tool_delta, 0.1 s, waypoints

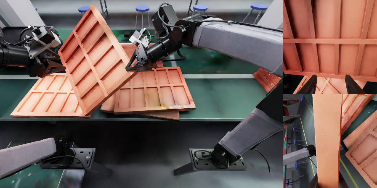R -44 287 349, -84 54 -8, 42 74 52, 24. L -307 259 355, 42 65 63, 53 39 -75, 50. Camera 551, -1 79 62, 100 1 0

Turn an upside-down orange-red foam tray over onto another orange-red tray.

R511469499516502488476 L513497499503506505499
